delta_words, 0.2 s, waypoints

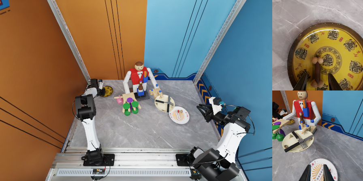R 393 600 372, -55 25 80, 83 0 56, 21. L -337 850 692, 3 82 58, 100 1 -8, 36. Camera 885, -1 77 64, 100 1 0

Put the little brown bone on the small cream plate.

R left 1 tipaway 0 close 1 L down 5 away 5 tipaway 0 open 1
